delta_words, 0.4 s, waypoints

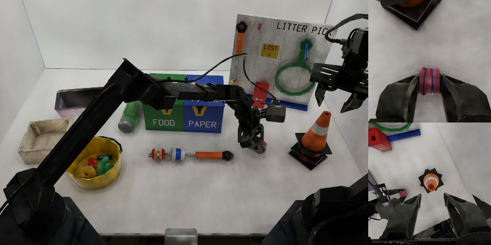R 378 479 551, 11 97 22, 88 1 -48, 47. L 232 669 574, 47 87 -14, -29 0 -96, 26. Camera 697, 0 70 72, 100 0 0

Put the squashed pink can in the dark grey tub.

R right 0 open 1 L left 130 up 109 away 32 tipaway 2 ccw 5 tipleft 8 close 5
